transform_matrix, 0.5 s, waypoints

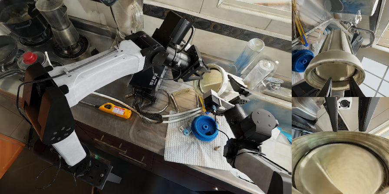R 404 -121 201, 81 58 -3, 36 -46 82, 87. L 390 -55 257, 32 -77 -56, 34 -46 82, 31. Camera 14 -14 706, 44 19 -88, 38 -92 0
right matrix: -0.464 0.355 0.812 0.404 0.672 -0.456 0.583 -0.121 0.577 0.816 -0.027 0.201; gripper: 0.087
left matrix: 0.884 0.345 0.315 0.390 0.451 -0.457 -0.766 -0.055 -0.120 0.820 -0.560 0.257; gripper: 0.031

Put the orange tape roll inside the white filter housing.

right matrix: -0.185 0.381 0.906 0.455 0.444 -0.790 0.423 -0.124 0.877 0.481 -0.024 0.194; gripper: 0.072
left matrix: 0.889 0.357 0.286 0.365 0.434 -0.462 -0.773 -0.005 -0.143 0.812 -0.566 0.286; gripper: 0.032
